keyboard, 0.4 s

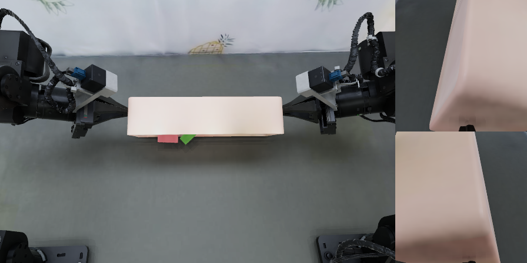R 177 452 272, -88 46 8, 2 -13 99, 0. L -132 447 264, 87 47 15, 12 9 -99, 0. Camera 549, 2 89 45, 100 -2 0

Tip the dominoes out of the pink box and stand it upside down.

R> a1 r1 s1 i12 q1 l2 L> d1 r2 i12 e1 j2
